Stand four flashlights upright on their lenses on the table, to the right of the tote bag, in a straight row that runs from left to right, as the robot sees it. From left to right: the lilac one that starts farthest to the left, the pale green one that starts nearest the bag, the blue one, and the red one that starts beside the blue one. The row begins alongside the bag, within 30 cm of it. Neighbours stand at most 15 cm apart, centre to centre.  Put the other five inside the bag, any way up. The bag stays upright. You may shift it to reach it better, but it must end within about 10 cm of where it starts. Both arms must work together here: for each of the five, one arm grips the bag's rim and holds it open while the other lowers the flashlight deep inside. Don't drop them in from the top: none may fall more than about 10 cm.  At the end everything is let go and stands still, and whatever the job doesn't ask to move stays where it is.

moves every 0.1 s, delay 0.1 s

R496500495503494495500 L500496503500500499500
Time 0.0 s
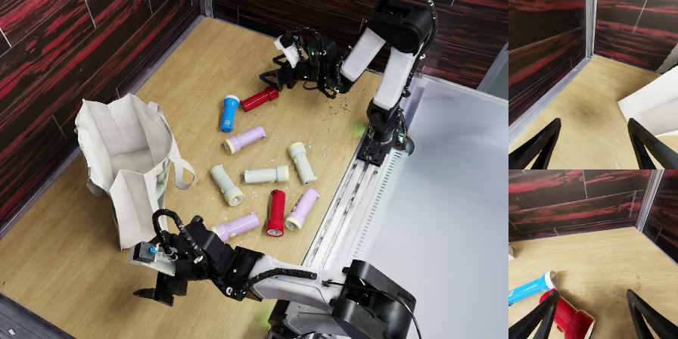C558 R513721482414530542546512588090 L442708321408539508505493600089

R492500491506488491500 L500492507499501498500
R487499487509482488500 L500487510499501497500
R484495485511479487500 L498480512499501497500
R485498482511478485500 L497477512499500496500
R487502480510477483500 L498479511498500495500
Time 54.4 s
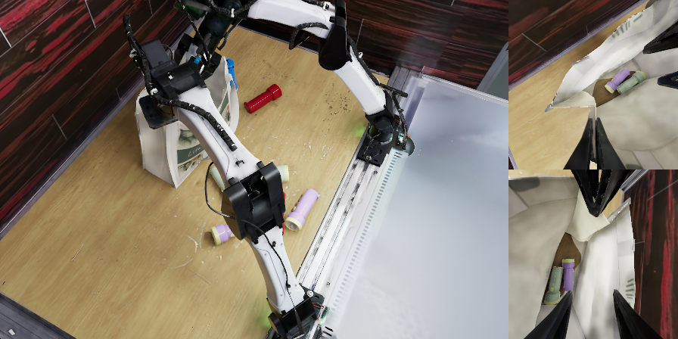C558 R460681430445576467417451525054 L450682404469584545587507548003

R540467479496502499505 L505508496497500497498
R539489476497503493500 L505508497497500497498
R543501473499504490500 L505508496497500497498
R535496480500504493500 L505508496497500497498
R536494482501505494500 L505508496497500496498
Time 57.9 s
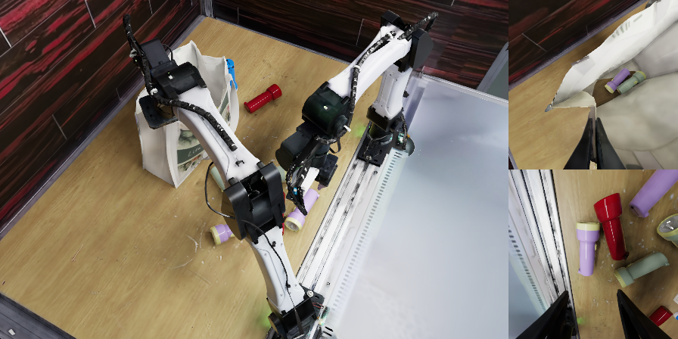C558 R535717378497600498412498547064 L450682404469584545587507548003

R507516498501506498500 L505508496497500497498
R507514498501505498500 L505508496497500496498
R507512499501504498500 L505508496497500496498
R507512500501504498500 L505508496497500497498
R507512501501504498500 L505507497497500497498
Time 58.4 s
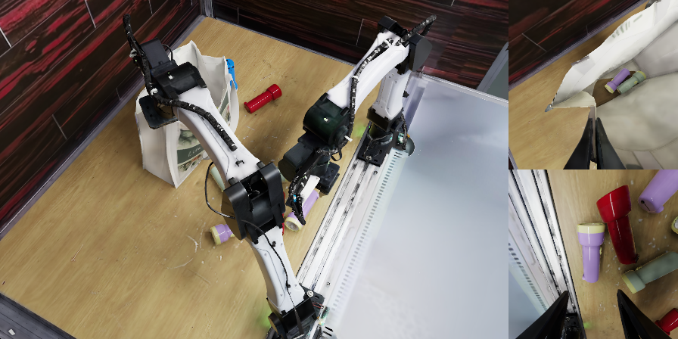C558 R536722376498600499415499552064 L450682404469584545587507548003

R507513500501504497500 L505507497497500497498
R506510501501503498500 L505508497497500497498
R505507502 L504507497498500497498
R505505503 L505507497498500497498
R505504503 L505508496497500497498
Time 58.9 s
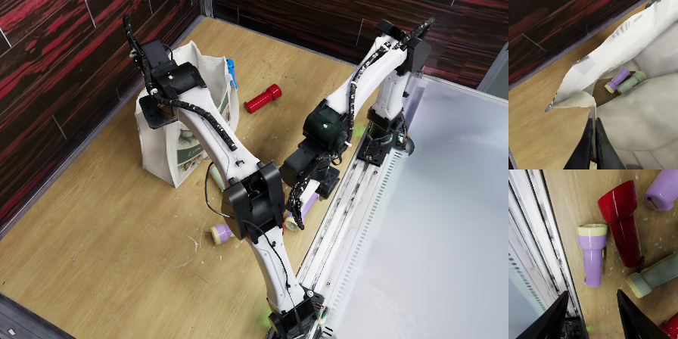C558 R537725375499600500416499554064 L450682404469584545587507548003

R505504503 L505508496497500496498
R505503503 L505508496497500496498
R505503504 L505508496497500497498
R505503503 L505508497497500497498
R505503503 L505507497497500497498
R505503503 L505508496497500497498
R505503503 L505508496497500497498
R505503503 L505508497497500497498
R504502503 L505508496497500497498
R502501502 L505508496497500497498
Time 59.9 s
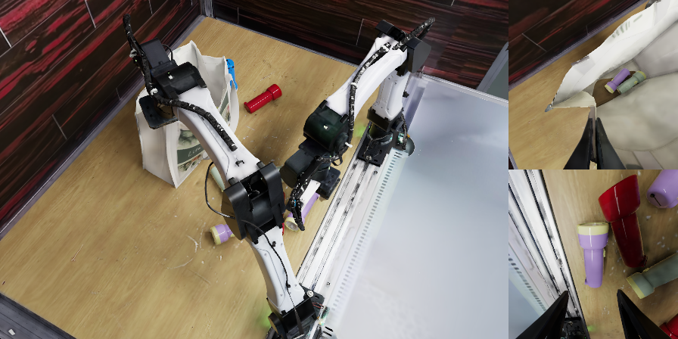C558 R537726375500600500416499555064 L450682404469584545587507548003

L505508496497500497498
L505508496497500496498
L505508496497500496498
R500514503500499500500 L505508496497500497498
R499529505500498500500 L505508497497500497498
R499529505 L505508497497500497498
R496529500 L505508496497500497498
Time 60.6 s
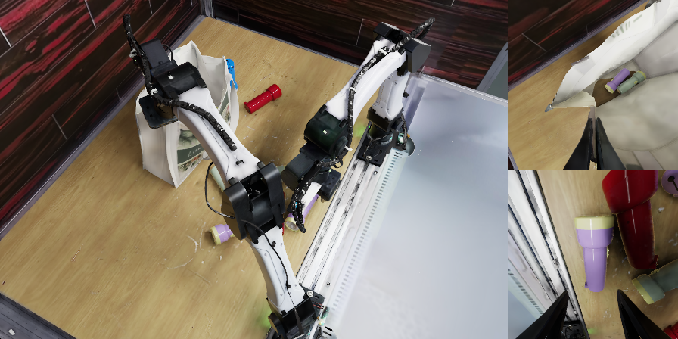C558 R539731377501600502416500555064 L450682404469584545587507548003

R493530496498498502500 L505508496497500497498
R494530496498498502500 L505508496497500497498
R495529497 L505508496497500497498
R494517497498498501460 L505508496497500496498
R494508496498498502460 L505508496497500497498
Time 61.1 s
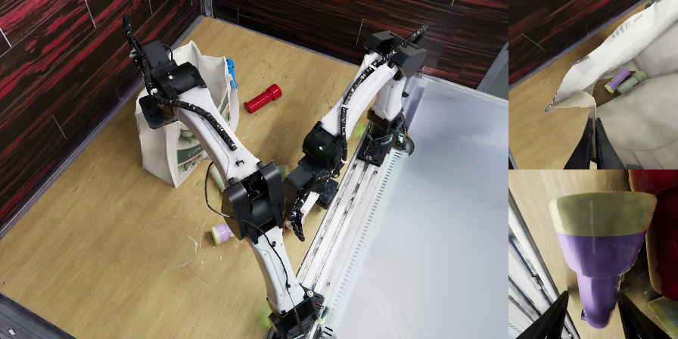C558 R539742377501600502416500554055 L450682404469584545587507548003

R495503497498498501460 L505508496497500497498
R497502499499499500465 L505508496497500497498
R498502499499499500465 L505508496497500496498
R498502499499499500465 L505508496497500497498
R499486503499496501490 L505508496497500497498
R500471507498492503490 L505508497497500497498
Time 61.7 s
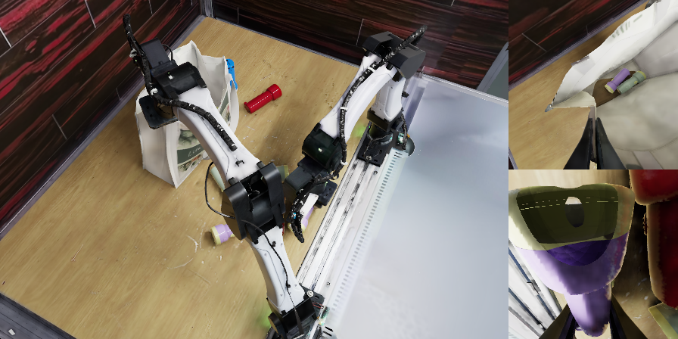C558 R539743377500600502415499553036 L450682404469584545587507548003

R500450516498488507490 L505508496497500497498
R499433525497484512490 L505508496497500497498
R496426534498483514490 L505508496497500497498
R494429540500482514490 L505508496497500497498
R487435543502483513490 L505508496497500497498
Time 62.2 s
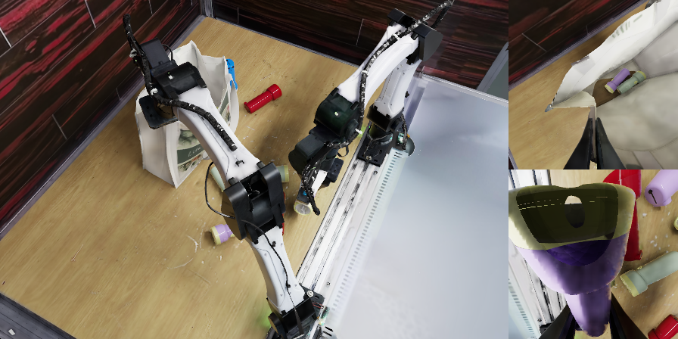C558 R538724383488599495410491542036 L450682404469584545587507548003

R480436542502483514490 L505508496497500497498
R470437538501483515490 L505508496497500496498
R465437536501483515490 L505508496497500497498
R460440533501483515490 L505508496497500497498
R458443532502482515490 L505508496497500497498
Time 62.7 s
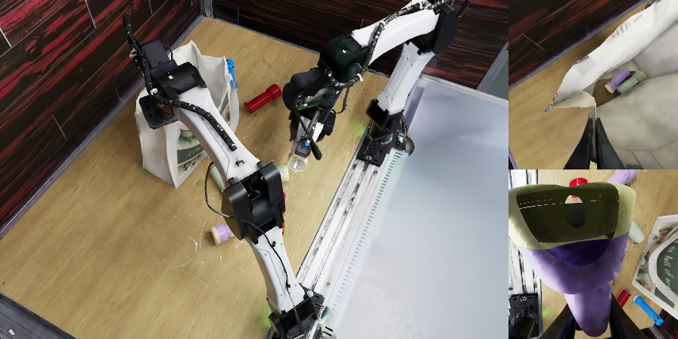C558 R528701400472596493408475529036 L450682404469584545587507548003

R456447529502481515490 L505508496497500496498
R453452526503480514490 L505508496497500496498
R451454526504480513490 L505508496497500497498
R450454526504479513490 L505507497497500497498
R450455527505479513490 L504507497497500497498
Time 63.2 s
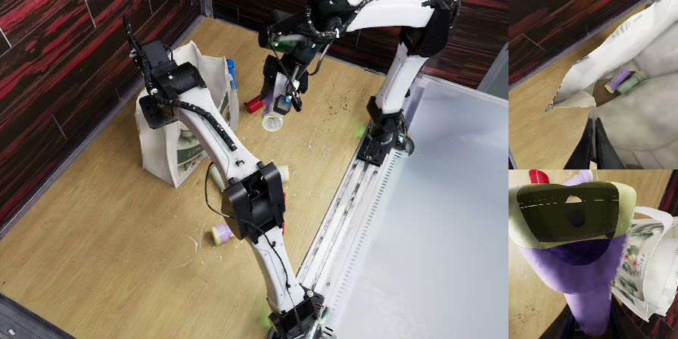C558 R508682414456589492411457515036 L450682404469584545587507548003

R450456528505480513490 L505508496497500497498
R456466524505482511490 L505507497498500497498
R461474520504483508490 L505507497497500497498
R466480516503485506490 L505508496497500497498
R476484510502488505490 L505508496497500497498
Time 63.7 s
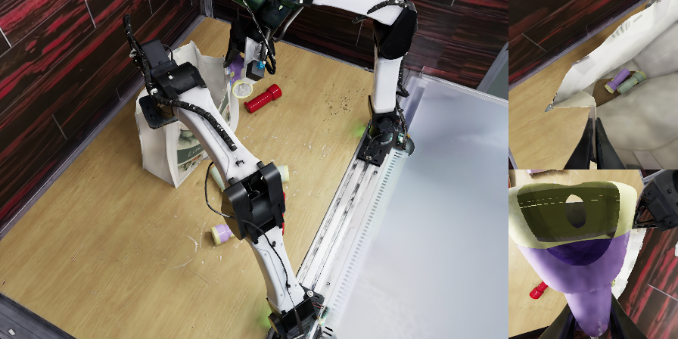C558 R488669427446584490416446497036 L450682404469584545587507548003

R475493507501489505490 L505508496497500497498
R471500505500489504490 L505508496497500497498
R461503506499489505490 L505508496497500496498
R468502505499492505490 L505508496497500496498
R473510501498493503490 L505508496497500497498
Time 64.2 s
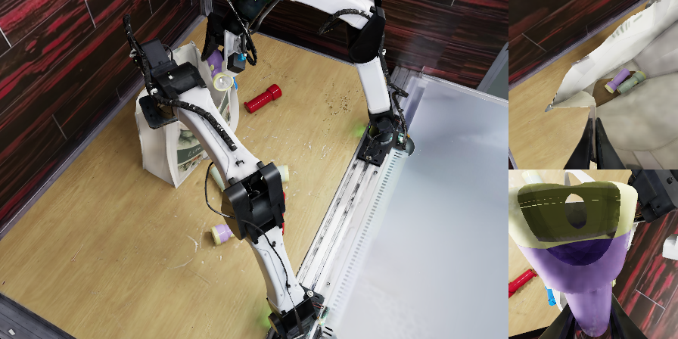C558 R475669431444582487419443487036 L450682404469584545587507548003

R474513496497493504490 L505508497497500497498
R466515494496494505490 L505508497497500497498
R469511495496495506490 L505508496497500497498
R469517495496496505490 L505508496497500497498
R471518494496498505490 L505508496497500497498
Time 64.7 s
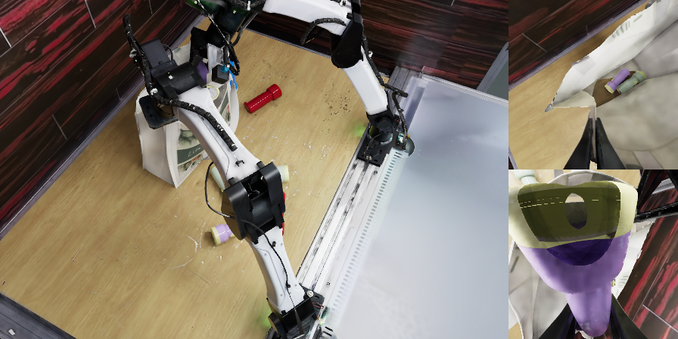C558 R467679431447583483418445485036 L450682404469584545587507548003

R473517493496498504490 L505508496497500497498
R473527494495501500490 L505508496497500496498
R474533496495503497490 L505508496497500497498
R480524496495503499490 L505508496497500497498
R485523498496507497490 L505508496497500497498
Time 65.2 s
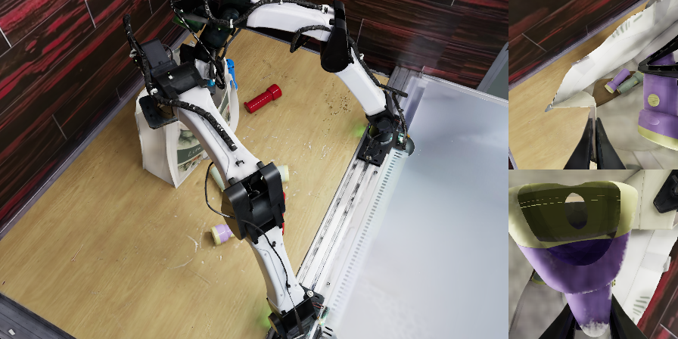C558 R460692431451585482415449487036 L450682404469584545587507548003

R490523500497510494490 L505508496497500496498
R492523501498510493490 L505508496497500497498
R496533503498513489490 L505508496497500497498
R503538504498516486490 L505508496497500497498
R504524503498513490490 L505508496497500497498
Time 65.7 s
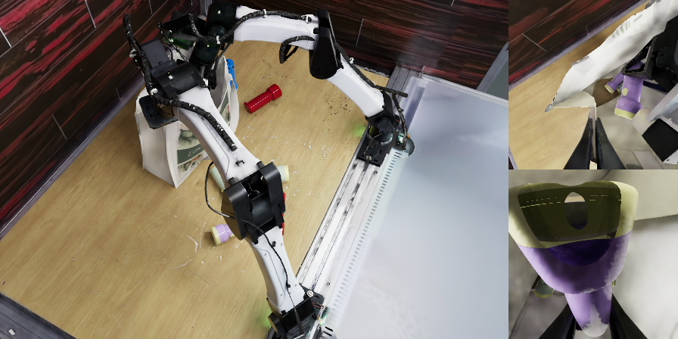C558 R457704432459590484409458499036 L450682404469584545587507548003

R504525499497514491490 L505508496497500497498
R504525495496514491490 L505508496497500497498
R504529493495514491490 L505508496497500497498
R501528491495513493490 L505508496497500496498
R500525491495511495490 L505508496497500497498
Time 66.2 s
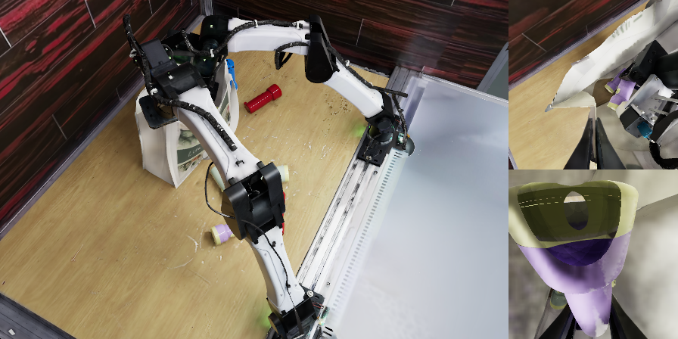C558 R460714431469594487405471515036 L450682404469584545587507548003

R497519492495509497490 L505508496497500497498
R495514493496507499490 L505508496497500497498
R494511494496506500490 L505508496497500497498
R495512493496505500490 L505508496497500497498
R495511493496504500490 L505508496497500497498
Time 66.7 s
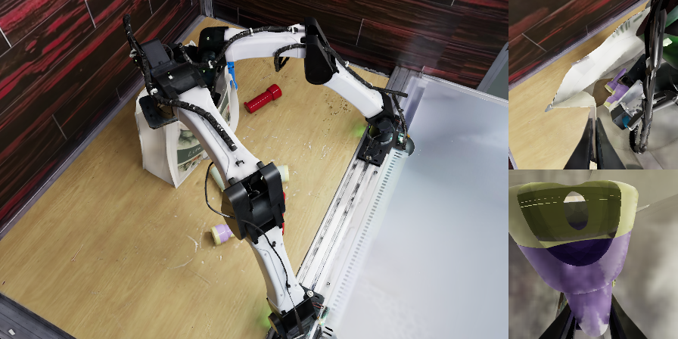C558 R461721429473595487406477525036 L450682404469584545587507548003

R495510492496504500490 L505508496497500496498
R495509492496504500490 L505508496497500496498
R495508493497502500490 L505508496497500497498
R496506494497501500490 L505507497497500497498
R496505496 L505508497497500497498
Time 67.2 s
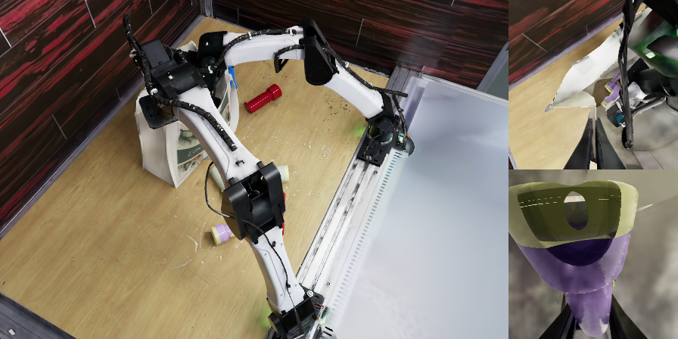C558 R461723427473596487407478530036 L450682404469584545587507548003

R496503496 L505508496497500497498
R496502496 L505508497497500497498
R496503496 L505508497497500497498
R496502496 L505508496497500497498
R496502496 L505508496497500497498
R497502496 L505508496497500497498
R496502496 L505508496497500496498
R496503496 L505508496497500497498
R497502496 L505508496497500497498
R497502496 L505508496497500497498
R497502496 L505508496497500497498
R497502496 L505508496497500497498
R497502496 L505508496497500497498
R497502496 L505508496497500497498
R497503496 L505508496497500497498
R498503496 L505508496497500497498
R497502496 L505508496497500497498
R498503496 L505508496497500496498
R498502496 L505508496497500496498
R498502496 L505508496497500497498
R498502497 L505508497497500497498
R498502496 L505508497497500497498
R498502496498500500519 L505508496497500497498
R498502496498500500519 L505508496497500497498
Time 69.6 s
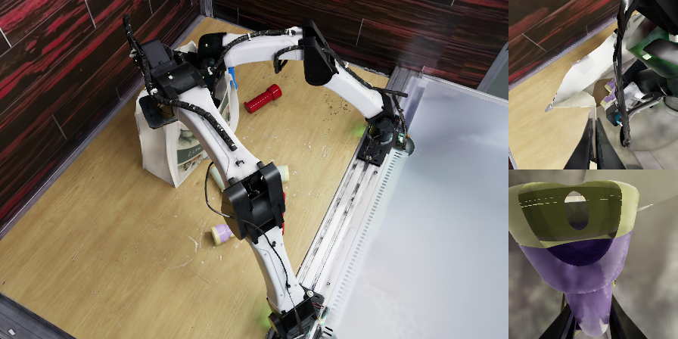C558 R460724427473595487407478531036 L450682404469584545587507548003

R498502497498500500518 L505508496497500497498
R498502497 L505508496497500497498
R498502497 L505508496497500497498
R498502497 L505508496497500496498
R498502497 L505508496497500497498
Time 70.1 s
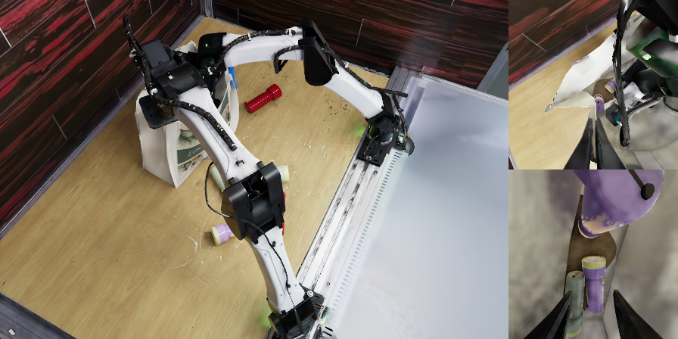C558 R460724427473595487407478531054 L450682404469584545587507548003

R499486500498494503500 L505508496497500497498
R501470503497489506500 L505508496497500497498
R499448506494486511500 L505508496497500497498
R497428508492485516500 L505508496497500497498
R494414510488490521500 L505508496497500497498
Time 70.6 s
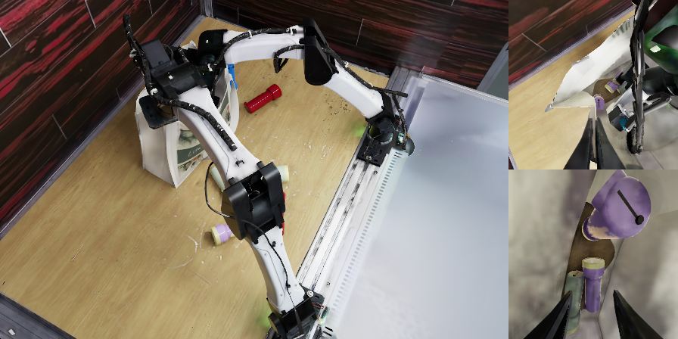C558 R460720427471594482406476524054 L450682404469584545587507548003

R495408508485493523500 L505508496497500497498
R500407501483495523500 L505508496497500496498
R502408495483496523500 L505508496497500497498
R515412489489496519500 L505508496497500497498
R524412486494497518500 L505508496497500497498
